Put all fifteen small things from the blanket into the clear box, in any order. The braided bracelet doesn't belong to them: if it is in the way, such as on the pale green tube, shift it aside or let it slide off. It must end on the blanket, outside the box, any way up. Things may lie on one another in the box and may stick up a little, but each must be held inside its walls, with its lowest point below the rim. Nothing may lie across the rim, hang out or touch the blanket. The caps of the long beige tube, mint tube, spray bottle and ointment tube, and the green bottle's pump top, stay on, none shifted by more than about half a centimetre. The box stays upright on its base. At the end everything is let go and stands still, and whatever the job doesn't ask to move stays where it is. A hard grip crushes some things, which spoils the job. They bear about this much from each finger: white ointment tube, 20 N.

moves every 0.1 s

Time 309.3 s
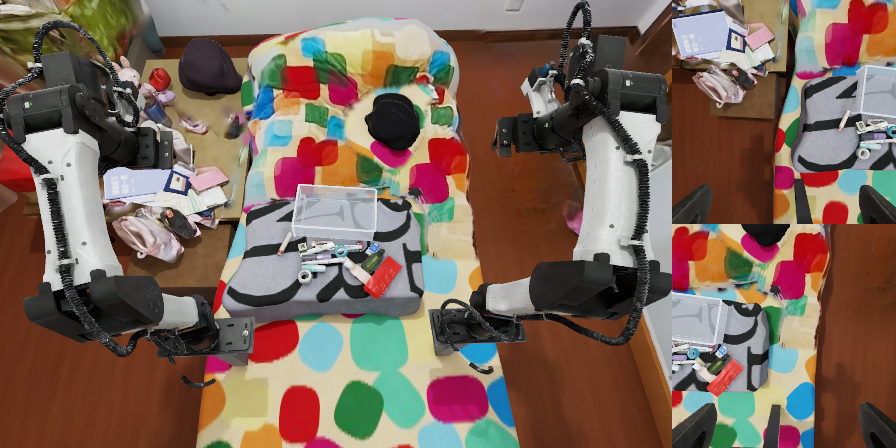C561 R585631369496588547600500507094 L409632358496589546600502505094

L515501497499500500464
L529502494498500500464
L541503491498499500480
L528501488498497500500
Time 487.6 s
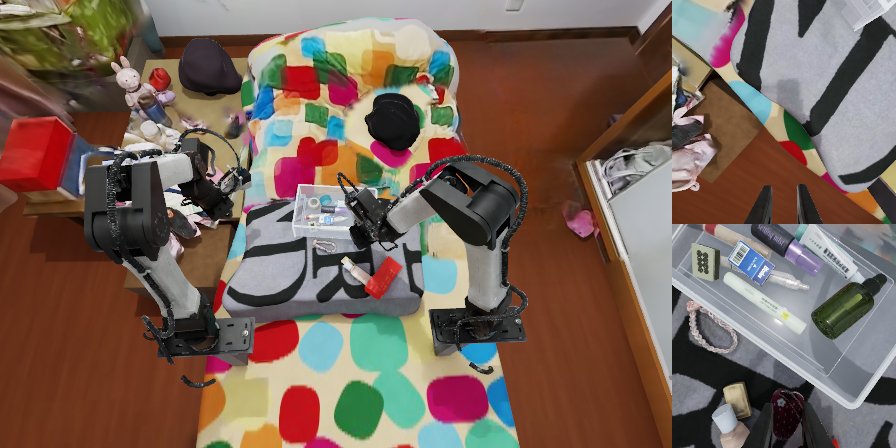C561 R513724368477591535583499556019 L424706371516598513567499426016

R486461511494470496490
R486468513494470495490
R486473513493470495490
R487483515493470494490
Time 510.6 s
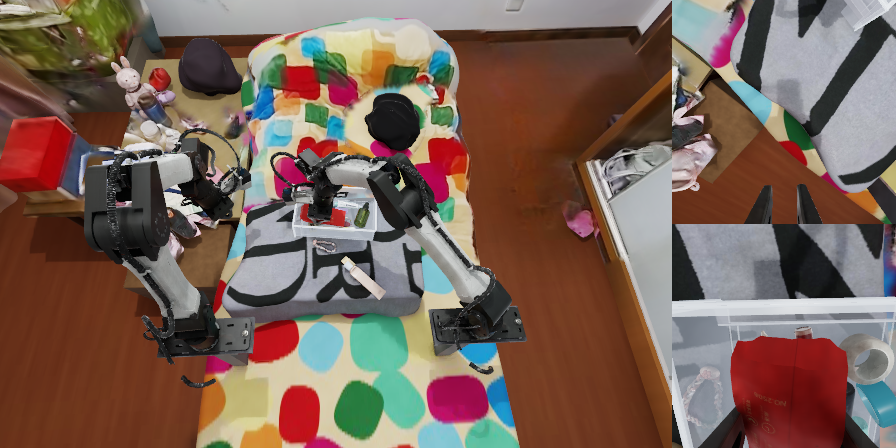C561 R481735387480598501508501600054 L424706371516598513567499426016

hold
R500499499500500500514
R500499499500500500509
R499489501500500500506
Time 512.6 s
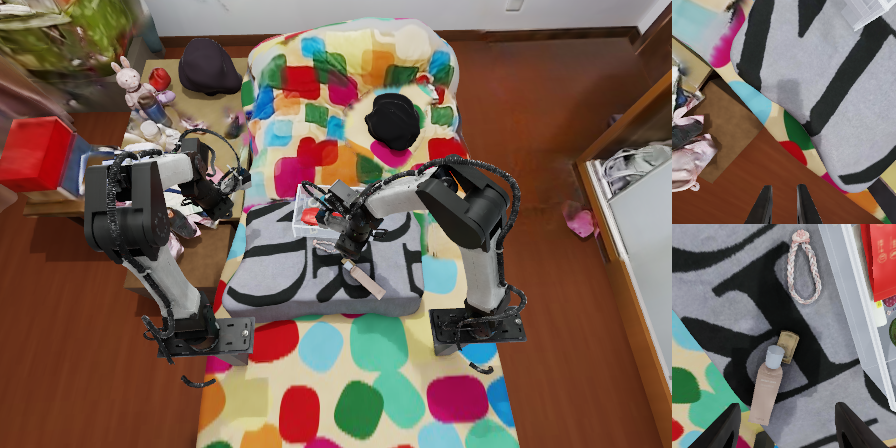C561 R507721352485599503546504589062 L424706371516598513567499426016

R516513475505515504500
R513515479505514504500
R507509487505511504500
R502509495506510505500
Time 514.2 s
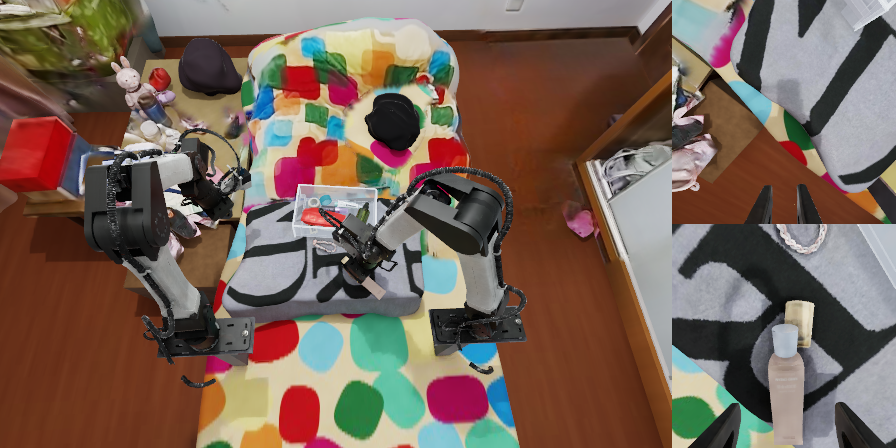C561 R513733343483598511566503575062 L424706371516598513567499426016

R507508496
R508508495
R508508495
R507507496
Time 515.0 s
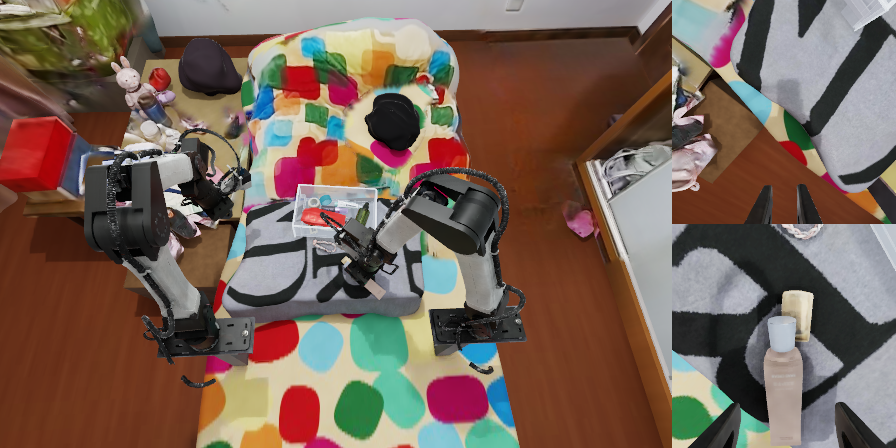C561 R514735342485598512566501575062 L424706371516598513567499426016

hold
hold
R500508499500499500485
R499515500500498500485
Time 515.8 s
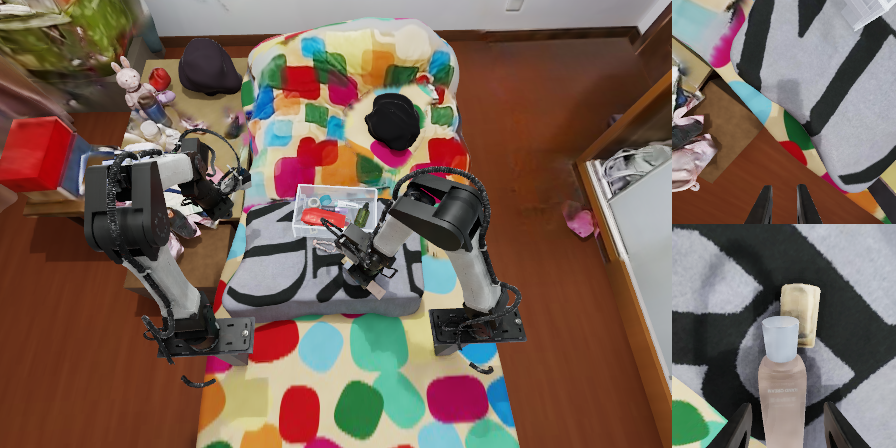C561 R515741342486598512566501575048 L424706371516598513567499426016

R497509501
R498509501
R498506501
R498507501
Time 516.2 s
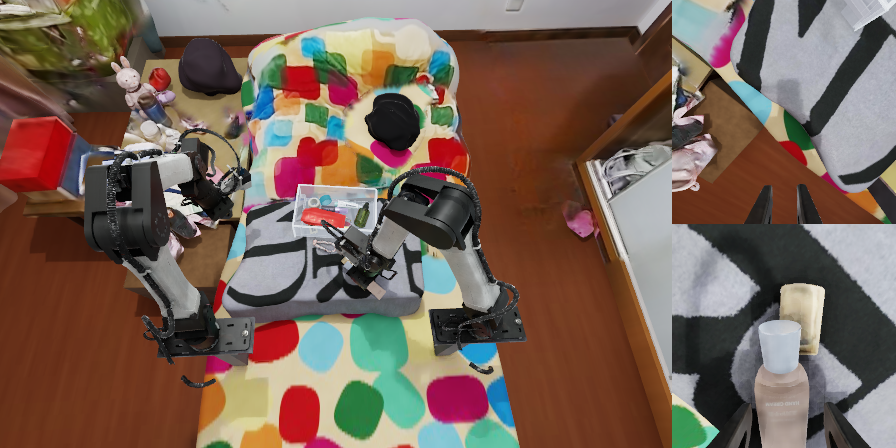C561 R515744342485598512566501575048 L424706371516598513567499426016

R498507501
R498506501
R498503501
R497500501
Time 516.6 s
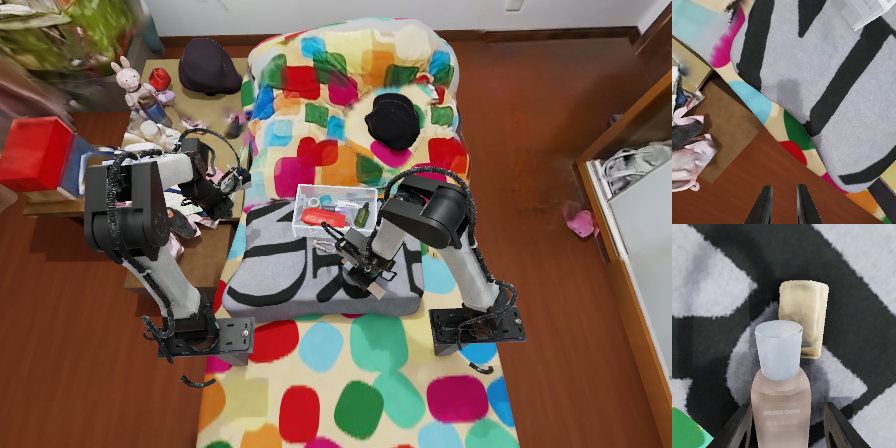C561 R515746342485598512566501575048 L424706371516598513567499426016

R497500502
R498500501
hold
hold
hold
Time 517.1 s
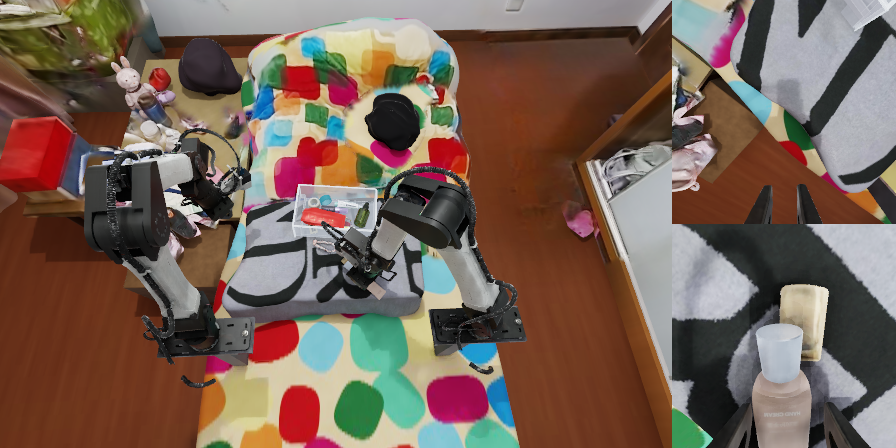C561 R515746342485598512566501575048 L424706371516598513567499426016

R499500500500499500467
R499500500500499500467
R499500501500499500483
R499500500500500501490
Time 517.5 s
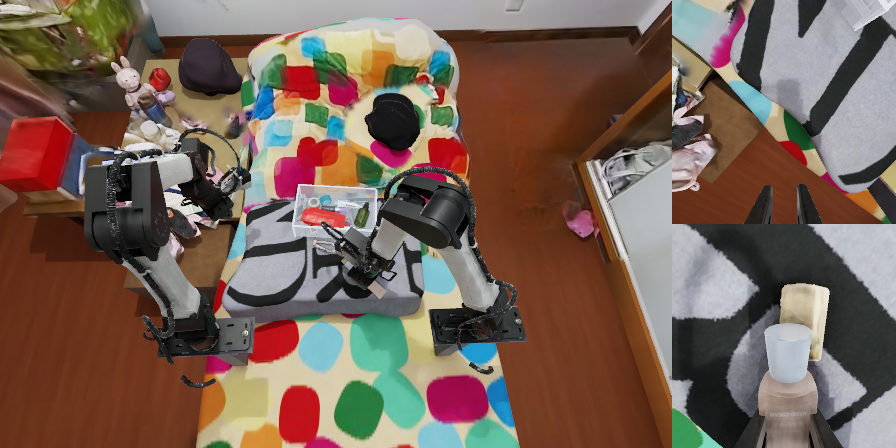C561 R515746342485598512565501576025 L424706371516598513567499426016

R499500500500500501490
R499500500500500501490
R497490501
R496480502
R495458504501497500490
R494436507502494499490
R489426521504489499490
R487430532504486497490
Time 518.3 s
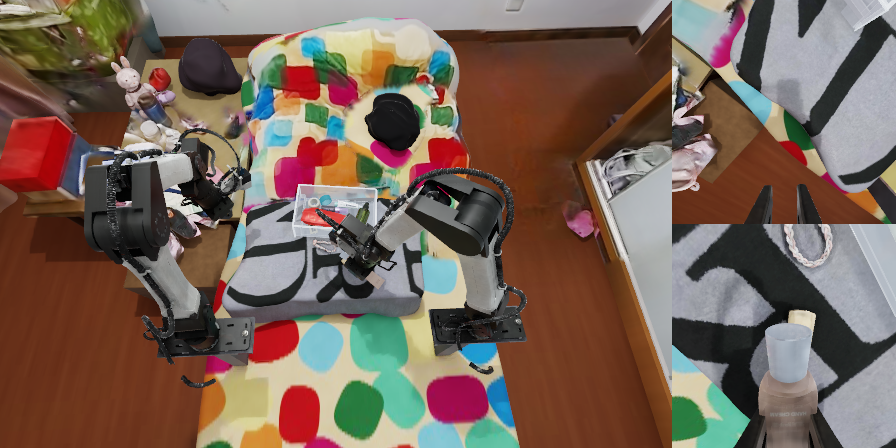C561 R510729346481597515559499581025 L424706371516598513567499426016

R491450537503486494490
R499466536502487491490
R502475533501487491490
R505484521500490492490
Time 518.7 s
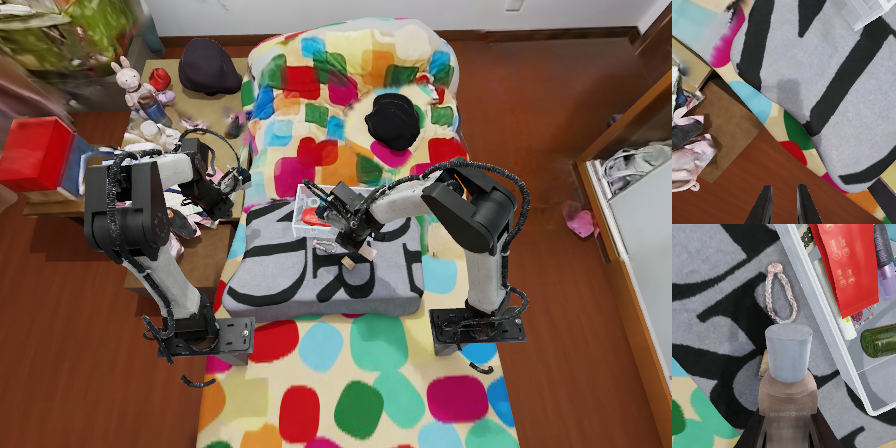C561 R504718359480596518548494588025 L424706371516598513567499426016

R503491523500491492490
R501494527501491492490
R496493536502490493490
R499492530502493495490
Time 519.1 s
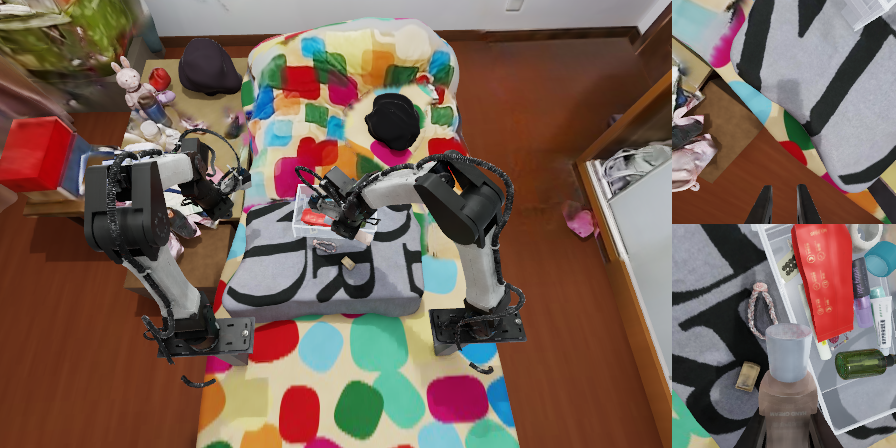C561 R501716368482597518538490592025 L424706371516598513567499426016

R498491531502492496490
R498493533502491495490
R493495540502490495490
R498496530502493496490
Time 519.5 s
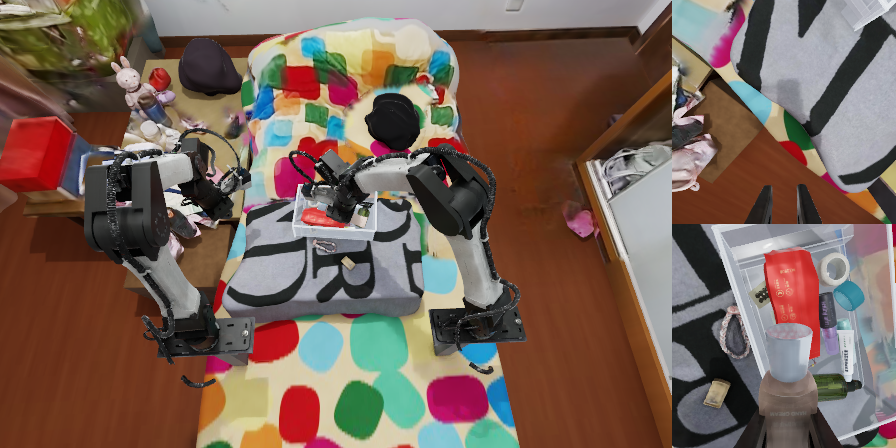C561 R496715379482596520530486594025 L424706371516598513567499426016

R498496529502492496490
R497497531502491495490
R491497540502490496490
R497497532502493497490
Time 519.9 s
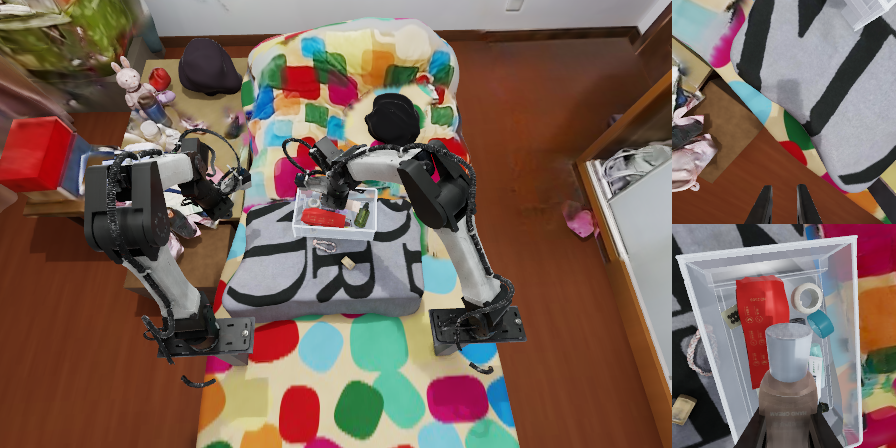C561 R492715390481595523520481596025 L424706371516598513567499426016

R500504529501492496490
R499510528501491496490
R494516534502490497490
R499523524501492497490
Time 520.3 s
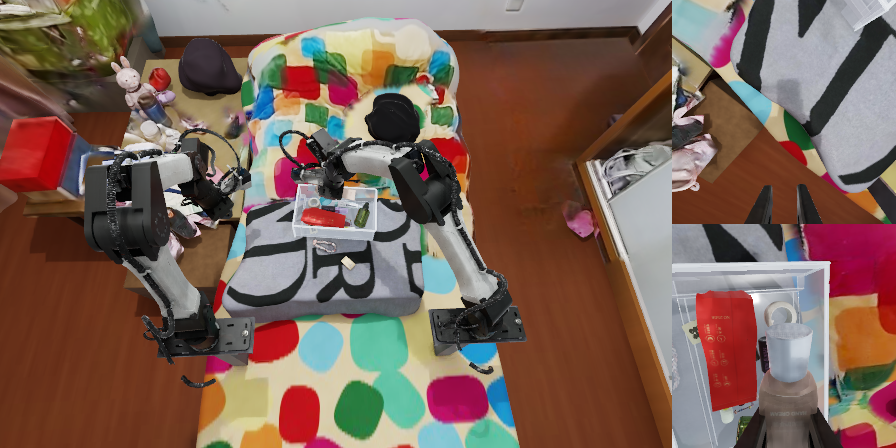C561 R489719399480595524511478597025 L424706371516598513567499426016

R505524513500495497490
R506523505499498498490
R503518506
R501515507
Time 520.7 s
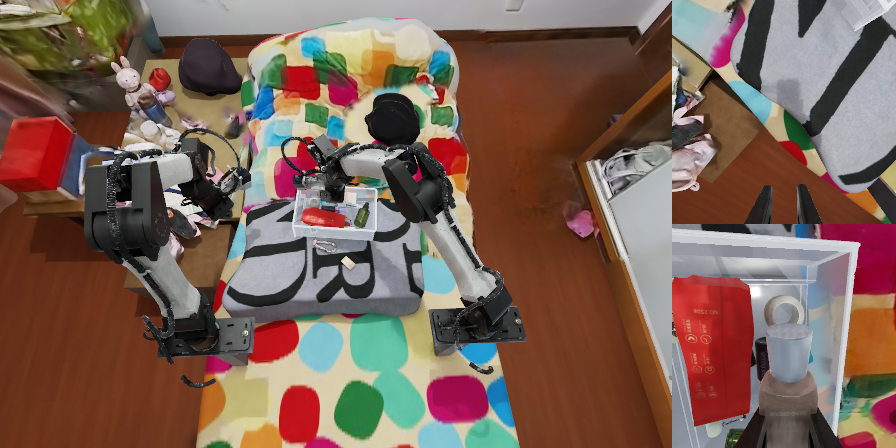C561 R490727400483596522506479598025 L424706371516598513567499426016

R501513507
R502511507501501502490
R503508506
R502508504
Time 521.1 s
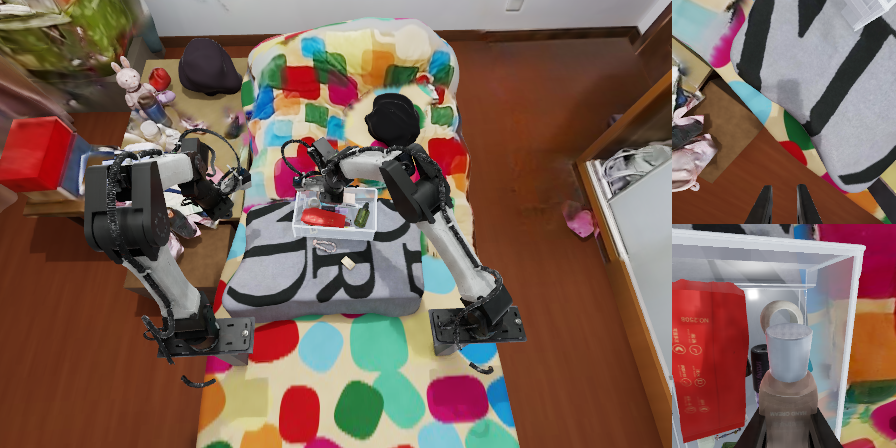C561 R489729401481595524506477597025 L424706371516598513567499426016

R503511501
R503513500
R503514498
R503511498
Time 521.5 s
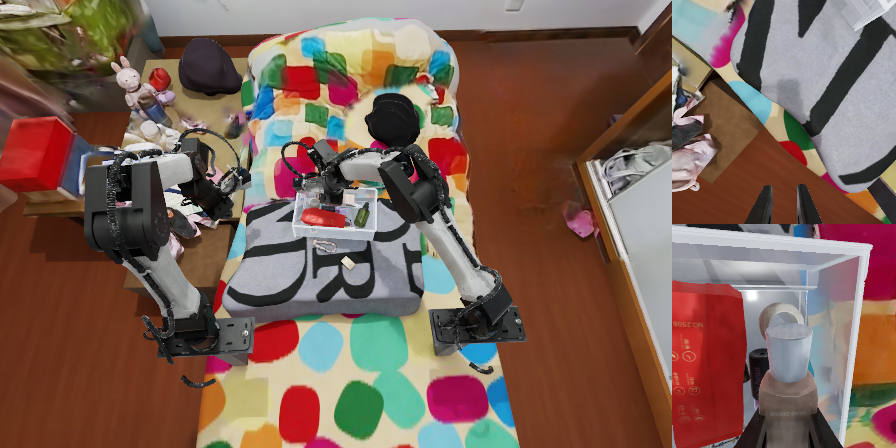C561 R489731401481595524506477597025 L424706371516598513567499426016

R504508499
R504505500
R504505500
R504505499
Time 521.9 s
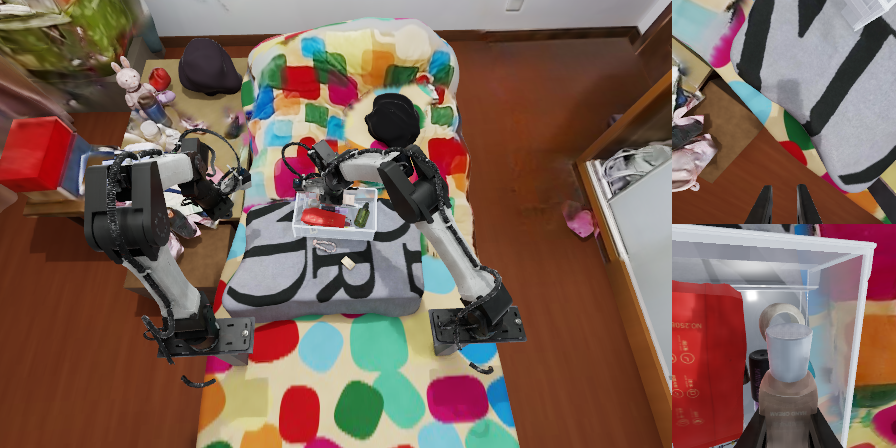C561 R489732401481595524506477597025 L424706371516598513567499426016

R504505499
R503504499
R502503500
R501502500
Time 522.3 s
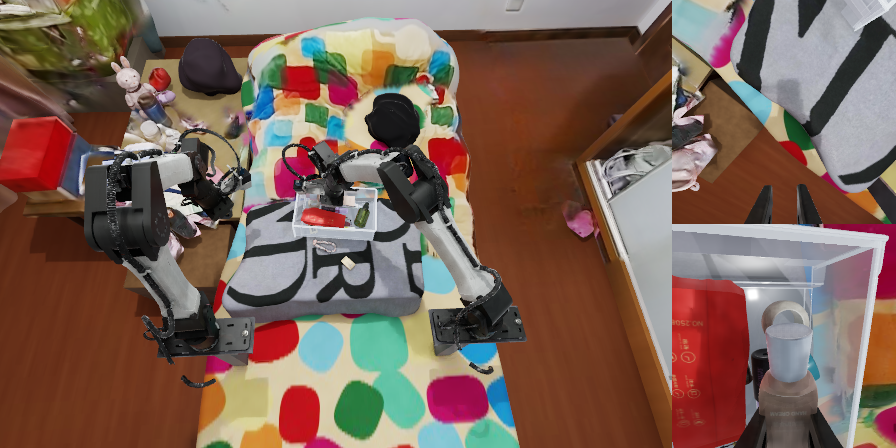C561 R489733401481595524505477597025 L424706371516598513567499426016

hold
hold
hold
R501500500500500500514
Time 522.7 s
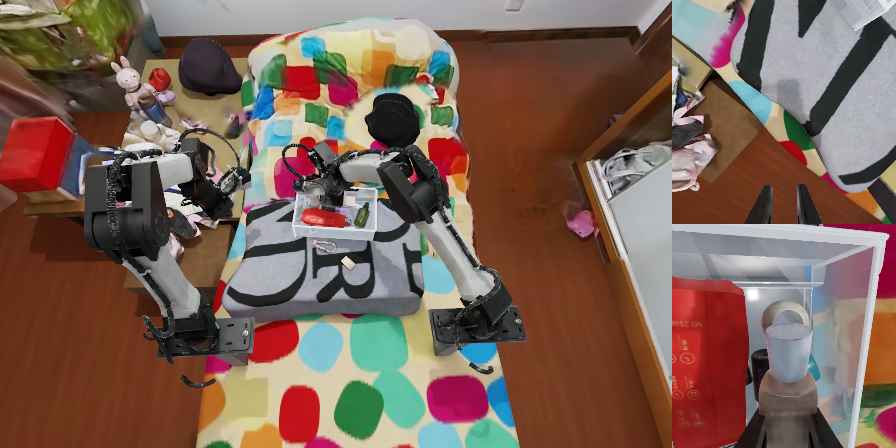C561 R489733401481595524506477597027 L424706371516598513567499426016

R501499500500500500509
R500490502500500500505
R498479503
R499457501499502500500
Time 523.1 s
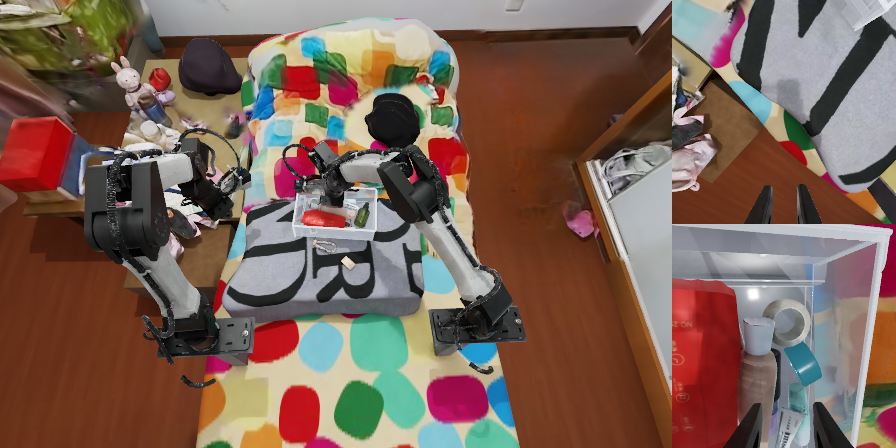C561 R490733400482596523506478597034 L424706371516598513567499426016

R499436499498504500500
R502433487498508501500
R505433476499511503500
R508441465498513503500
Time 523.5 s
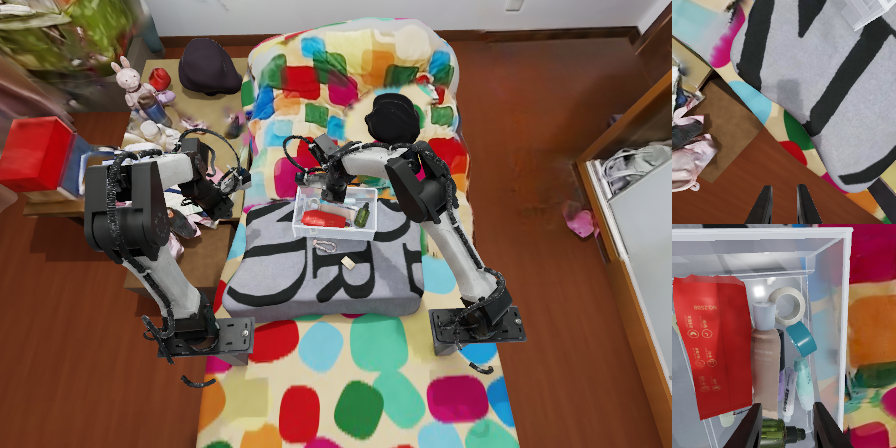C561 R493722397484596521515482597034 L424706371516598513567499426016

R510459457497514502500
R509474453496514502500
R510482450496514501500
R503480469500510503500
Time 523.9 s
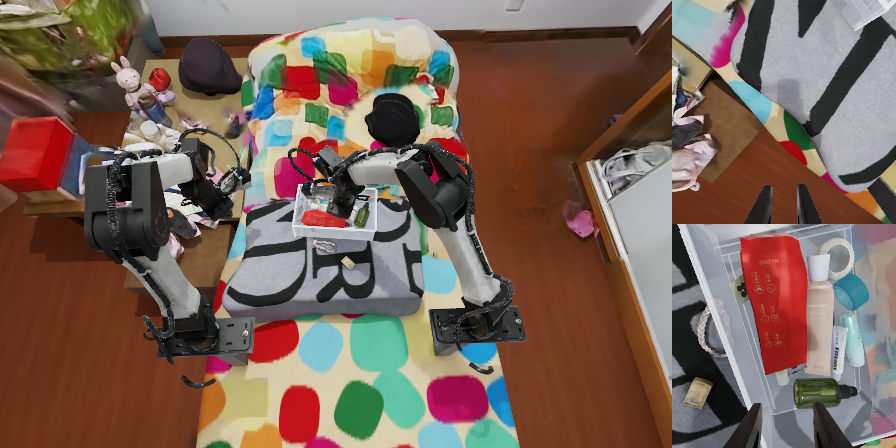C561 R499721381489599513528490596034 L424706371516598513567499426016

R499477476502511505500
R498476476504512507500
R502479467502514506500
R497479475503510505500
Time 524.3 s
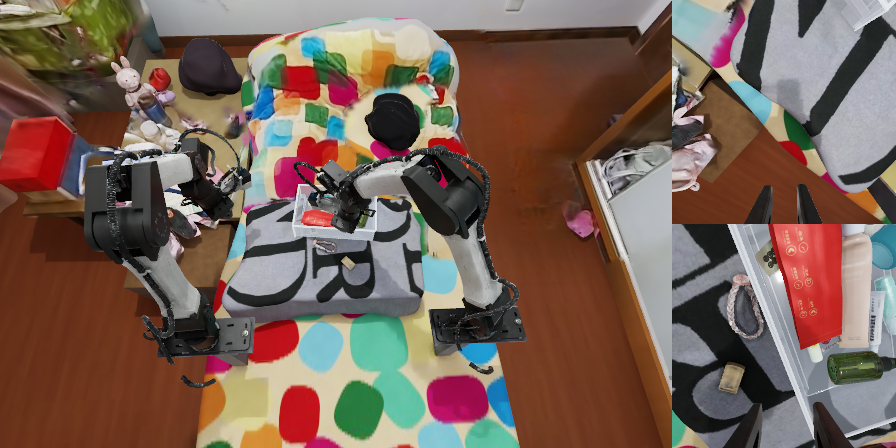C561 R503721370490599511539493592034 L424706371516598513567499426016

R495483477503510506500
R497488476503512507500
R503493467501514506500
R498489477502510506500
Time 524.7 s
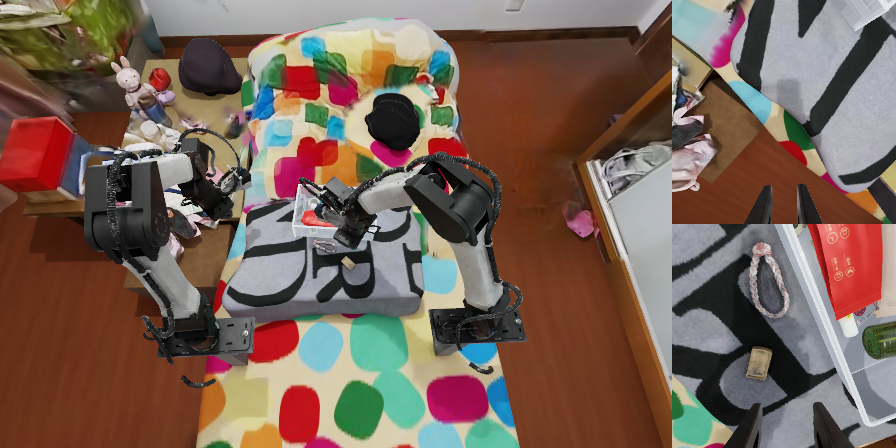C561 R506724359491599510550496587034 L424706371516598513567499426016

R494495483503510507500
R492503486503512508500
R495509482502513508500
R493504486502510507500
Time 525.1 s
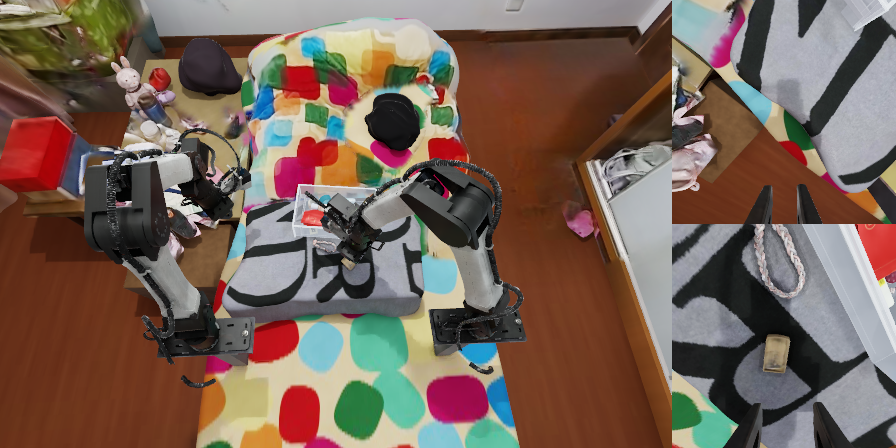C561 R509730353490599510560498580034 L424706371516598513567499426016

R489505495503507507500
R487506503503505506500
R489510503503503505500
R494514499501502502500
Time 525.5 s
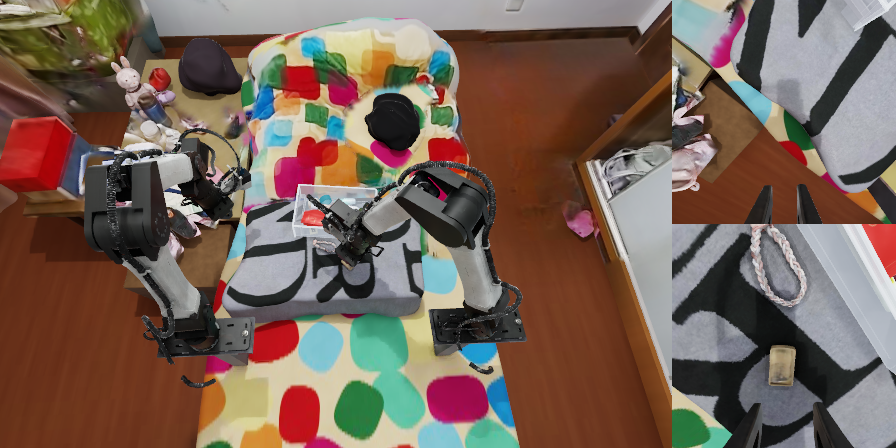C561 R507733353486598512565499576034 L424706371516598513567499426016

R496512498
R496509498501501502500
R495506499
R496506498
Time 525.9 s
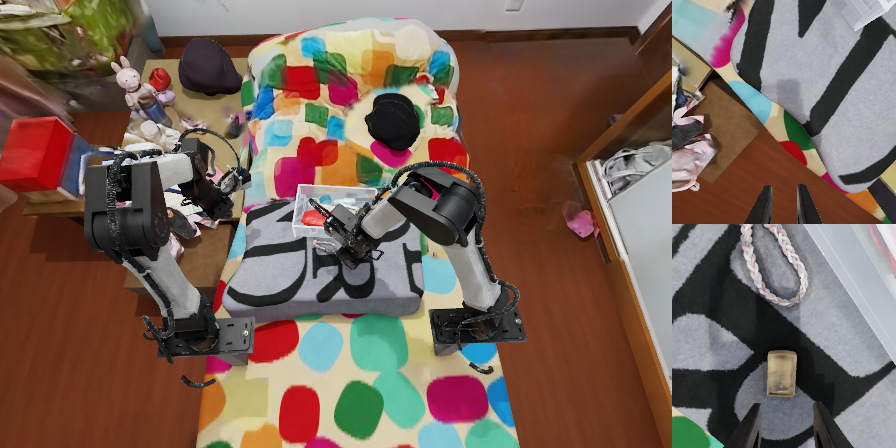C561 R507737353486598513567500575034 L424706371516598513567499426016

R496506498500500501500
R497506498
R497504498
R496501498
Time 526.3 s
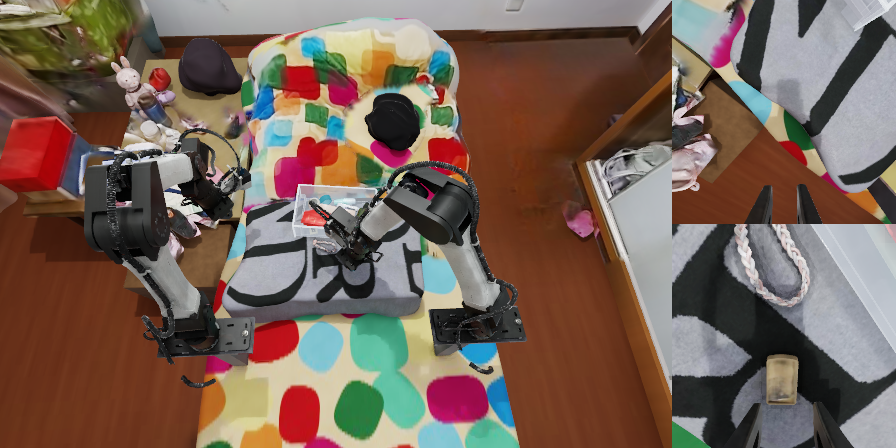C561 R507740352486598513567500574034 L424706371516598513567499426016

R496498499
R496497499
R497497499
R497497499
R497497498
R497497499
R497498499
R497498499
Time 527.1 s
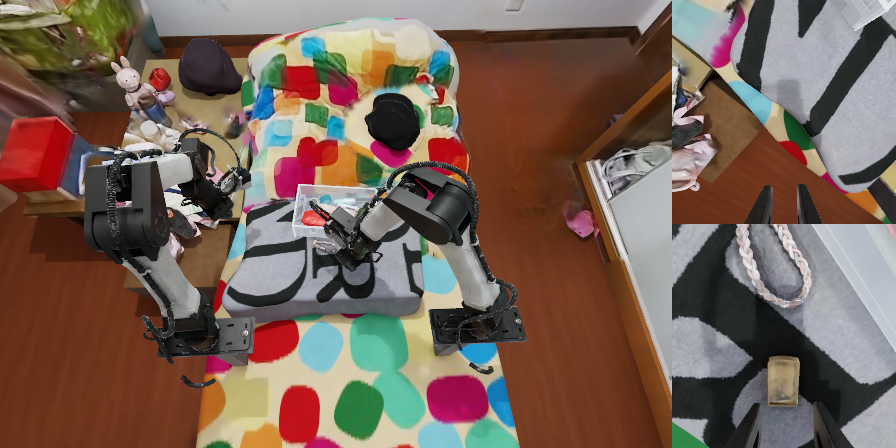C561 R507740352486598513567500574034 L424706371516598513567499426016

R498498499
R498498500
R499498501
R499498501
R499498501
R499498501
R499498501
R499498501
R499498501
R499498501
R499503501500501501508
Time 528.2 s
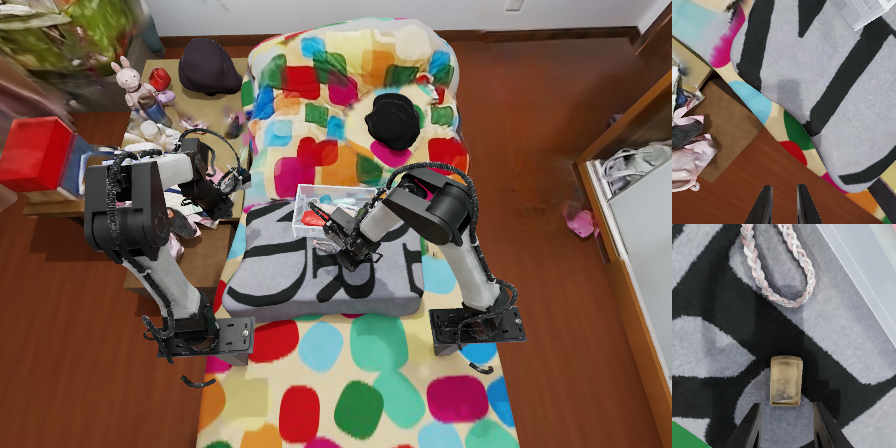C561 R507740352486598513567500574035 L424706371516598513567499426016

R499508501500502501508
R499511501500502500505
R499514501500503500500
R500517501500503500500
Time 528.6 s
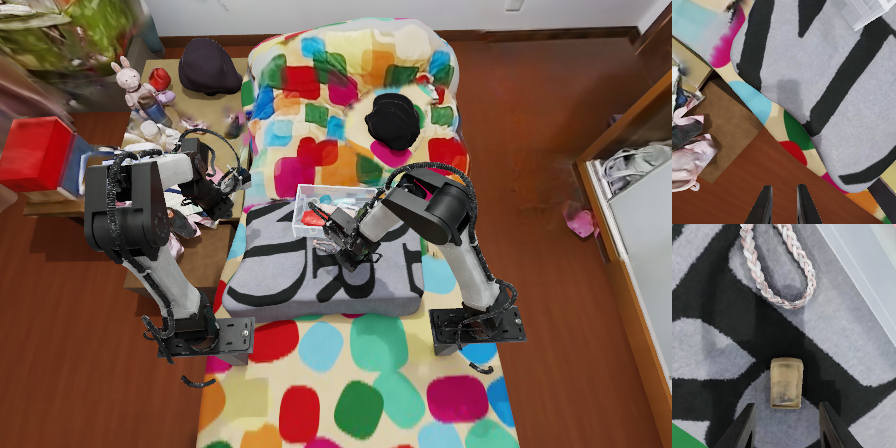C561 R506740352486598512567500574041 L424706371516598513567499426016

R500517500500503500500
R500516501
R499516501
R499514501
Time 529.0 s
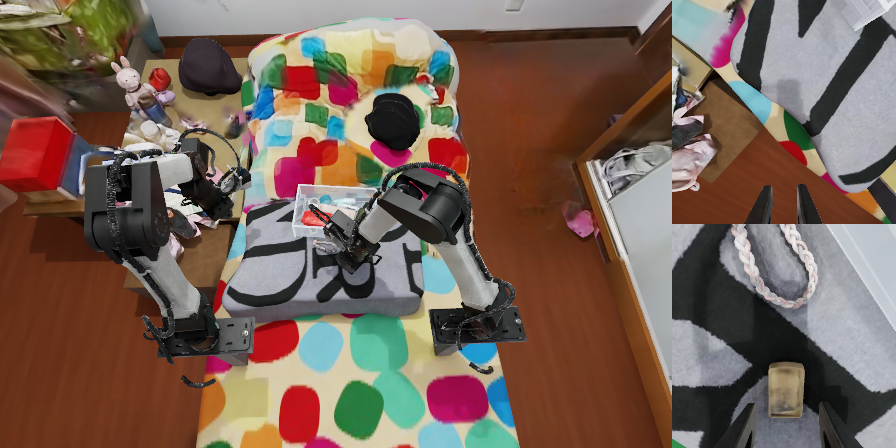C561 R507743352486598512568501573041 L424706371516598513567499426016

R499512501
R499509501
R499508501
R500507501
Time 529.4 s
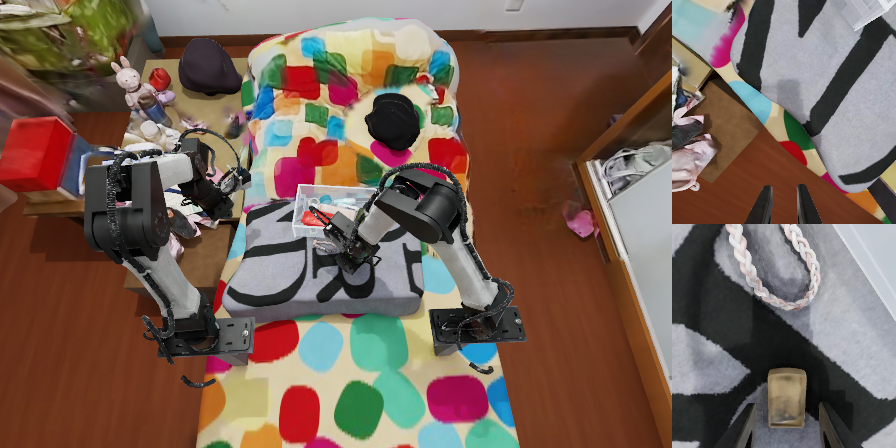C561 R506745352486598512568501573041 L424706371516598513567499426016

R500504501
hold
hold
hold
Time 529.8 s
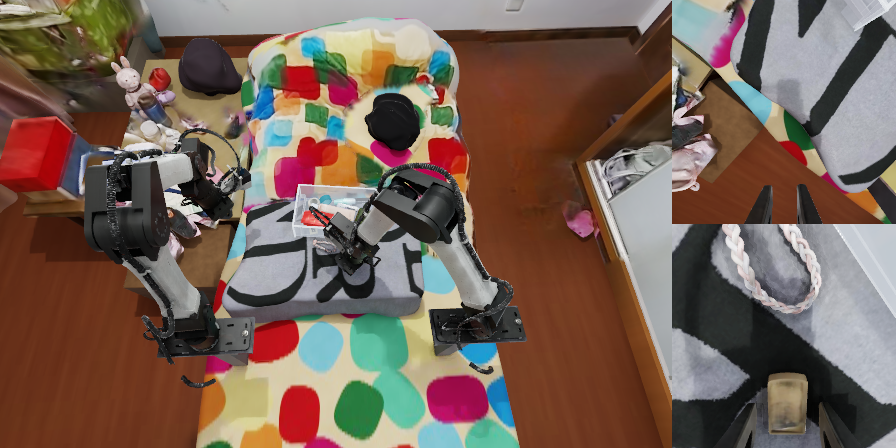C561 R506746352485598513569501572041 L424706371516598513567499426016

hold
hold
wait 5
R501501499500500500471
R501501499500500500471
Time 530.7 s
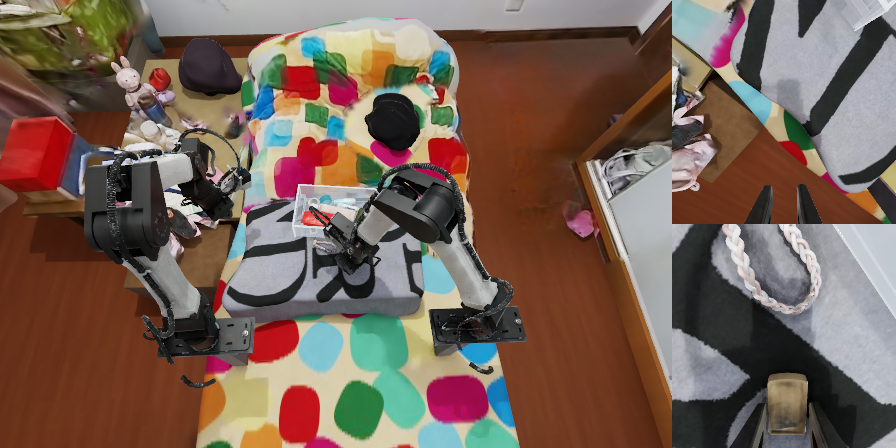C561 R506746352485598513569501572026 L424706371516598513567499426016

R501501499500500500484
R501501499500500500490
R501501499500500500490
R501501499500500500490
R500490500
R499480501
R499460502500497500490
R498440504500494500490
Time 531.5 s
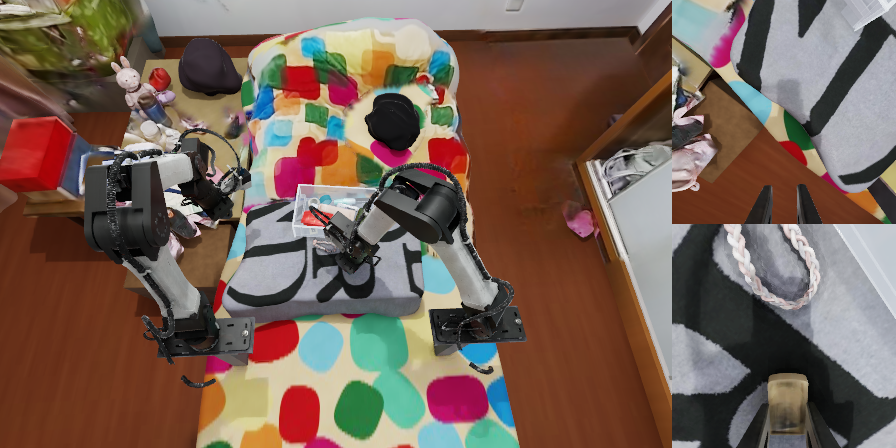C561 R506743352486598512569501573023 L424706371516598513567499426016

R497426513501489501490
R499424521501484501490
R504436534500481499490
R511447543498480497490
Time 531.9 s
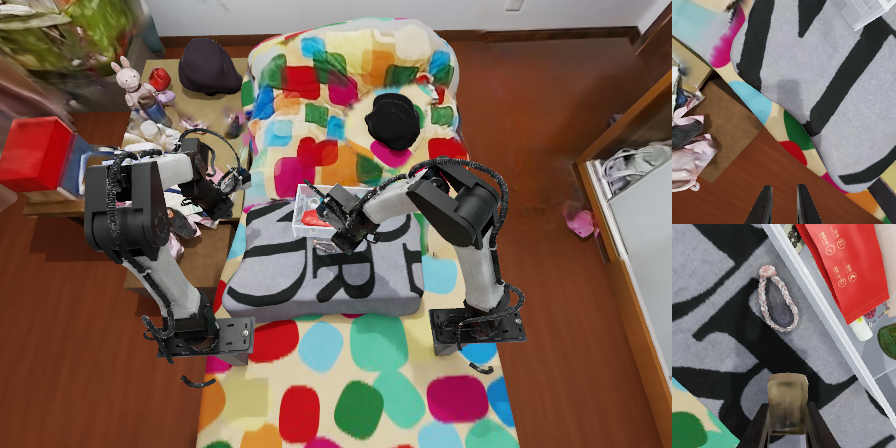C561 R503723361481597514559500580023 L424706371516598513567499426016

R514463544497480496490
R513473540497480496490
R512486531496480496490
R513499528495480495490
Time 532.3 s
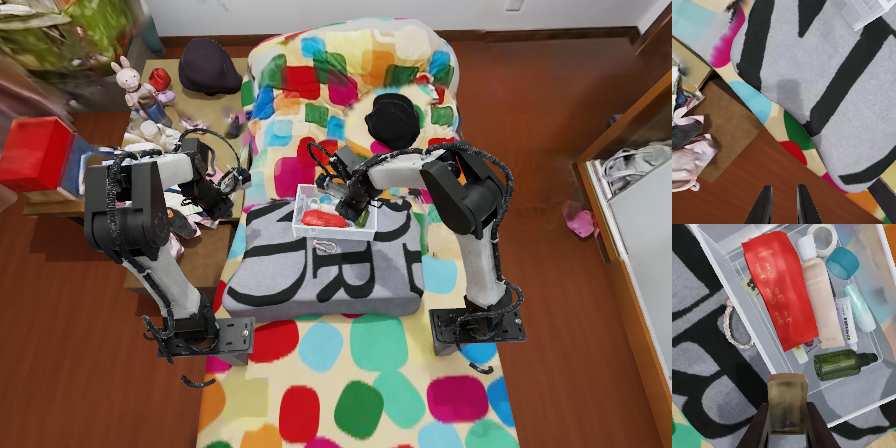C561 R504714378479597514547498588023 L424706371516598513567499426016

R514505529494481496490
R512504532495482497490
R509513529496482498490
R508522523496482499490
